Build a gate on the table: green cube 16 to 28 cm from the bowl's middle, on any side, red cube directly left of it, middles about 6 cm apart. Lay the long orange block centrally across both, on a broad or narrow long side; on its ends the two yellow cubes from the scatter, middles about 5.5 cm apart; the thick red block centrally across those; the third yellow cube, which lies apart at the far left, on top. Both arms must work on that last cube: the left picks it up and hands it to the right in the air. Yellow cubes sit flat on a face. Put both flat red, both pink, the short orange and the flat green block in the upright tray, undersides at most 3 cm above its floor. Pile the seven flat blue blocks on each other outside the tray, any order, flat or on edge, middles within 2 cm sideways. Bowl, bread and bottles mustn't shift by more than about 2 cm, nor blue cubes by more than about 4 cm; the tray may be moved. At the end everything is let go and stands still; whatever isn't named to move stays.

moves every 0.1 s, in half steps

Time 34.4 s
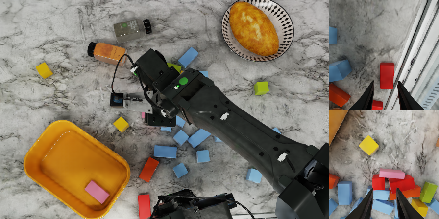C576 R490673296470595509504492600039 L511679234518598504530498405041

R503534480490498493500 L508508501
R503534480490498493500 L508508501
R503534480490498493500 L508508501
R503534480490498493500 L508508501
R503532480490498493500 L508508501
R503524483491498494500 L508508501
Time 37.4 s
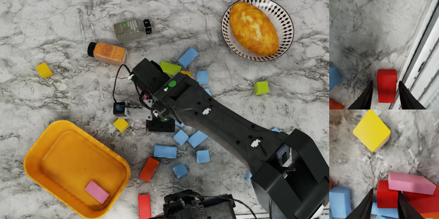C576 R492686292478598498502502600039 L511686234512599503528500404045

R500506503 L496512498498496504492
R498502504 L496512498498496504492
R498502504 L496512498498496504494
L495512496496496505500
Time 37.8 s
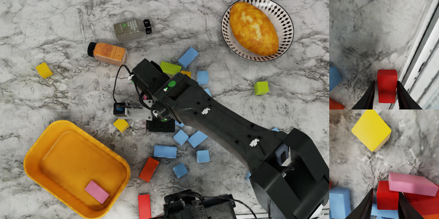C576 R492686292478598498502502600039 L511686234511599504528500404038

L496512498498496504500
L496512498498496504500
R500502503500498500461 L496512498497496502462
R498498504500500500461 L496512498497496502462
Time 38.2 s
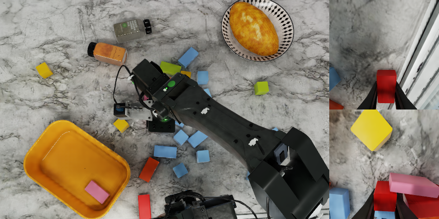C576 R492687292479598498502503600029 L512686233511599503528500404028

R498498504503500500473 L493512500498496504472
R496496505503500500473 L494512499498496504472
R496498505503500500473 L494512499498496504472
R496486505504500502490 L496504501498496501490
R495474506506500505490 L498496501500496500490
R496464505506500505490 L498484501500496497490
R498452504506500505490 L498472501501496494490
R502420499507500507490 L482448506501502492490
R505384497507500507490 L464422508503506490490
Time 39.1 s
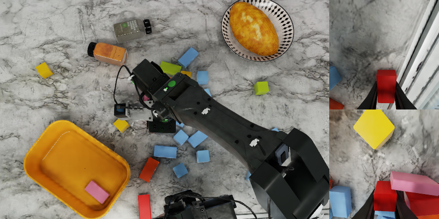C576 R493685291479598497502503600029 L511684233512599503528500404028

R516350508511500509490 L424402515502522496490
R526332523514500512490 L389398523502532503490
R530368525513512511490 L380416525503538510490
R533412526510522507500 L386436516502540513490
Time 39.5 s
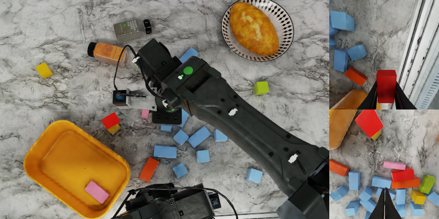C576 R495666295474596503504498600000 L499669238515599506517503402028

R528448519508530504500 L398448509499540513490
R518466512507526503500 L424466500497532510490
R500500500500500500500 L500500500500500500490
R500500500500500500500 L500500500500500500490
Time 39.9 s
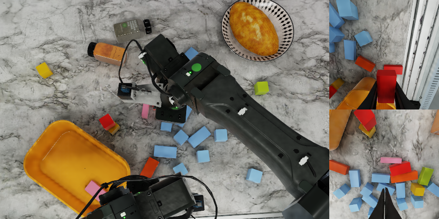C576 R497664295475597504511498599000 L491665241512599506506505400028

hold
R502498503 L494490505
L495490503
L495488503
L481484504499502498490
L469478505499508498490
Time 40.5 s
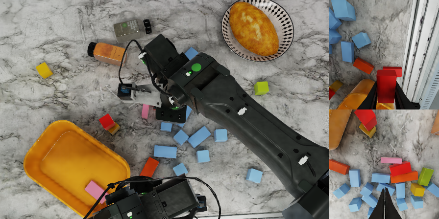C576 R497664295475597504510498599000 L492667240511599505506505400028

L448466510500516497490
L433456509502524496490
L429454507502528496490
L431458503500532497490
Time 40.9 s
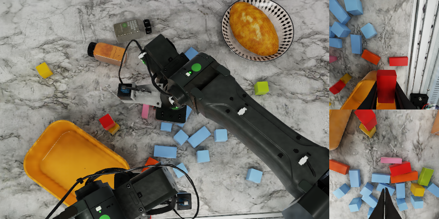C576 R497664295475597504510498599000 L484661245514599507498508400028

R490496500501496504540 L423472506500536500490
R480496497500494507540 L413484509500540500490
R475494496500490510533 L409490511500542500490
R465494496499484513509 L411500513502544499490
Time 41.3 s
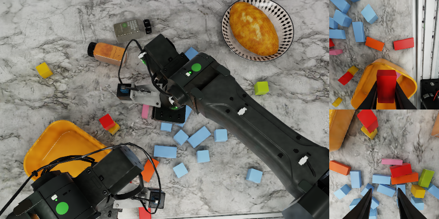C576 R496664295473596503509500600046 L471659249514599508484510402028

R454494494499478516505 L417510515503548498490
R445494492500474520500 L419518514505548497490
R440490492501470522500 L424522518508548497490
R440488492501470522500 L432522522509548496490
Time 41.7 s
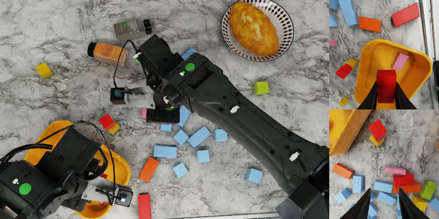C576 R491665294467594498501502600048 L458662253513599507470510405028

R438486493501468522500 L434524525511548495490
R449488495503474518500 L457516516510540493490
R449488490501472519500 L466528514511538495490
R443488486501468522500 L471542518513536493490
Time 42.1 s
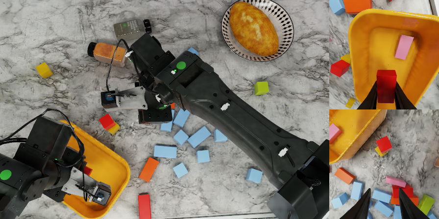C576 R484664293460591493487502599048 L447668258513599508453513413028

R443488489500470520500 L472544515510530493490
R437490484499466523500 L479554498502522496490
R434490481499462523500 L492560481493516497490
R447490481498468518500 L497550475490510497490
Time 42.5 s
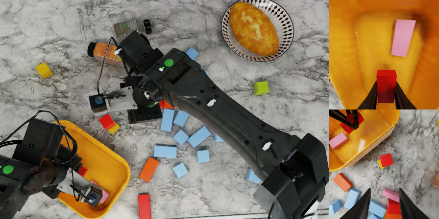C576 R475664292453587486472500596048 L442677258512599507445512417028

R443490479498464521500 L500528483494504495490
R444492476496462522500 L504506495500502493490
R454492481497470520500 L506498495500502493490
R458500483498468518500 L505500489497500492490
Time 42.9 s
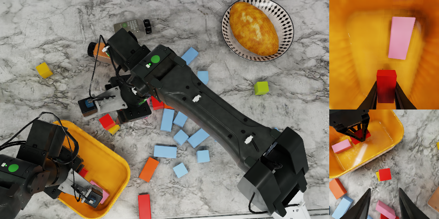C576 R468664291448582478459498591048 L442679258512599507444512418028

R462502488501468519500 L503500488495500494490
R465498493502474516500 L503500488495500494490
R476508490501482509500 L502500486495500494490
R485512486499488506500 L504500485495500494490
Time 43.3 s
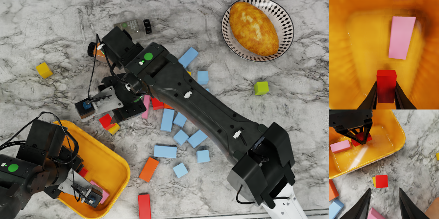C576 R464666292445580474450494587048 L442679258512599507443513418028

R486512488500492503500 L504500485495500494490
R487516489498494501500 L504500485495500494490
R487522492 L505500487495500494490
R485524493 L505500487495500494490
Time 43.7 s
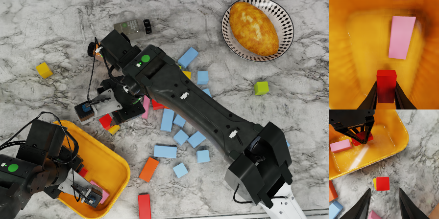C576 R463668291446580473449495586048 L442679258512599507443513419028

R487520495500496500500 L504500485495500494490
R487512495 L504500485495500494490
R489508495 L504500485495500494490
R490502497 L504500485495500494490
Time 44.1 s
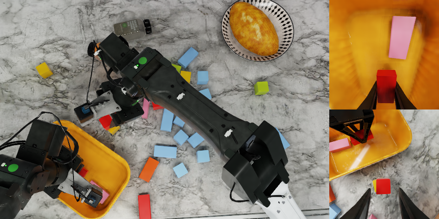C576 R462670290447580472449496586048 L442679258512599507443513419028

R492498499 L504500485495500494490
R492498499 L503498488497500495490
R492498499 L503496490
R492498499 L500496493
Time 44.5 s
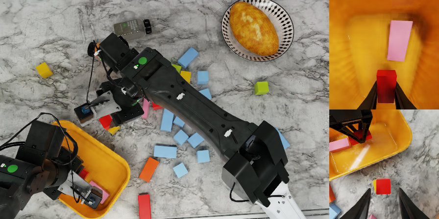C576 R462670290447580472449496586048 L443680257514599506444513418028

R492498499 L500498493
R492498499 L499498496
R492500499 L499498496
R494500499 L499498496
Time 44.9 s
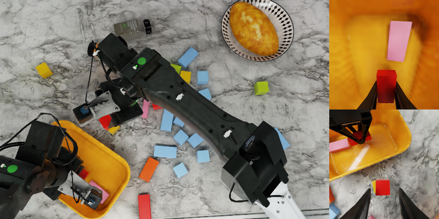C576 R461670290446580472448495585048 L443680257514599506444513418029

L499498496
L499498496
L499498496
L499498496
L499498496
L499498496
hold
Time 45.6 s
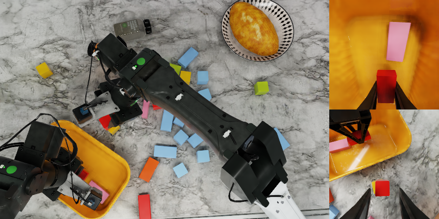C576 R461670290446580472448494585048 L443679257514599506444513418029

hold
hold
hold
R505488497496500498500
R511474492495500496500
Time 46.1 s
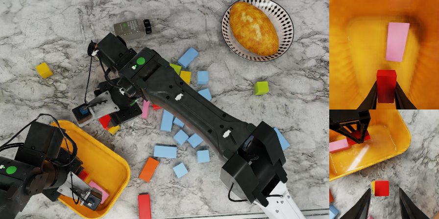C576 R461669290446580472448494585048 L443679257514599505444513418029

R529456496496500498500
R549446499498500501500
R568456503
R576458507503502505500
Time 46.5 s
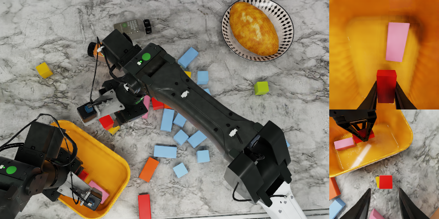C576 R467667290448580471447497585048 L443679257514599505444513418029

R571460506505502506500
R552466504507500510500
R536474502506498508500
R529478496505498506500
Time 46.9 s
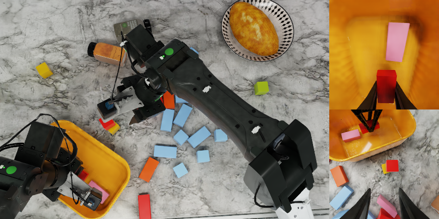C576 R475666292447580472448496585048 L443679257514599505444513418029

R525478494503498505500
R525476494
R525472497
R526474496501500504500
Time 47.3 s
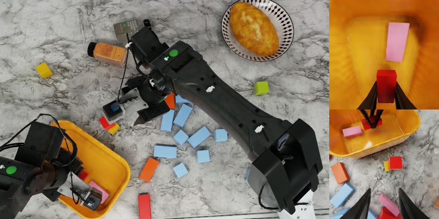C576 R477668291447580471447496585048 L443679256514599505444513418029

R525474494
R523474494
R519474492
R514470492
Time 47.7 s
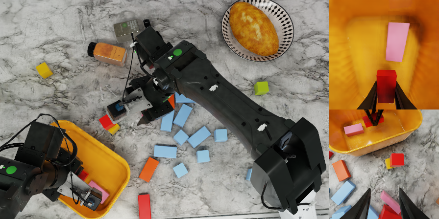C576 R479669291448580471447496585048 L443679256514599505444513418029

R510468493
R511470495
R511470495
R511470495
R511470495
R511470495
R508472494
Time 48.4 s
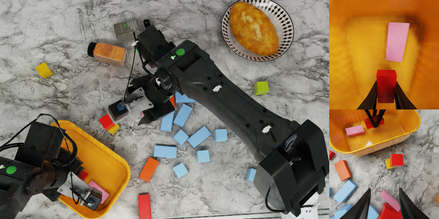C576 R480667291447580471447495585048 L443679256514599505444513418029

R506482495
R505498494
R505508494
R504508495
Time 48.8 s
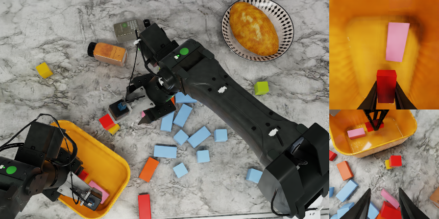C576 R480664291445579472447493585048 L443679256514599505444513418029

R502506496
R503506498
R503506498
R503506498
R502506496
R503506498
R503506498
R503506498
R502506496
R502504496
R502504496
R503504498
R502504499 L502510499496500501490
R502504499 L503522498490500503490
R500504497 L503530490485502503490
R502504499 L502536489481502504490
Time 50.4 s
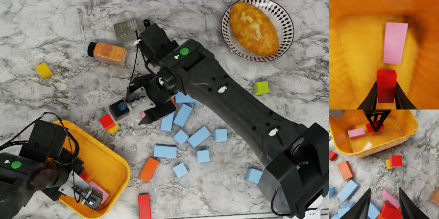C576 R480664291446579472447494585048 L442682255513599500443507418029

R502504499 L503530490485500503490
R502504499 L501526492488500504490
R502504499 L503518493491500501490
R502504499 L501514494492500503490
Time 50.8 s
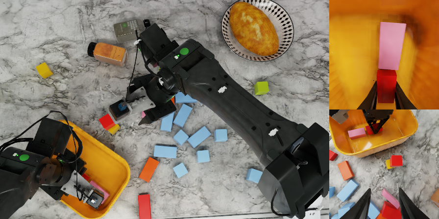C576 R480664291446579472447494585048 L442685254512599494443502418029

R502504499 L502510496494500502490
R502504499 L503508498
R500504497 L503506498496500501514
L502506499496500501514
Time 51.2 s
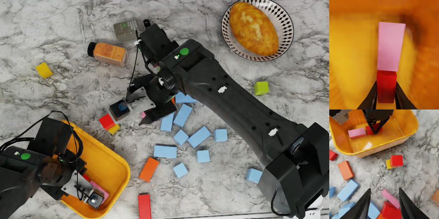C576 R481665291446579472447494585048 L442686254511599493443501418035

L502506499497500500513
L503504500
L504504499
L504504499
L503502500
L504500502500500500500
L505494504504500499500
L505486506509500499500
L506466508518500497500
